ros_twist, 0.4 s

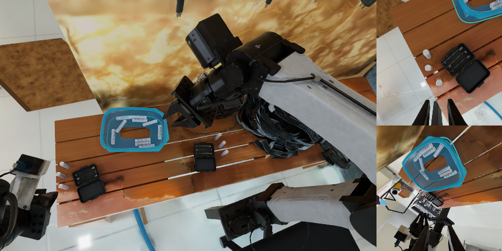R 267 -124 178, 6 54 -84, -71 -56 -42, 25. L 199 174 82, 43 -28 -86, -54 -84 1, 24. Camera 89 -30 615, 32 -26 -91, -32 -93 16

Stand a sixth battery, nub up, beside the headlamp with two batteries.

right_twist: {linear: {x: 0.000, y: 0.000, z: 0.000}, angular: {x: 0.00, y: 0.00, z: 0.00}}
right_gripper: {position: 0.025}
left_twist: {linear: {x: -0.018, y: 0.012, z: 0.007}, angular: {x: 0.02, y: 0.02, z: -0.01}}
left_gripper: {position: 0.025}
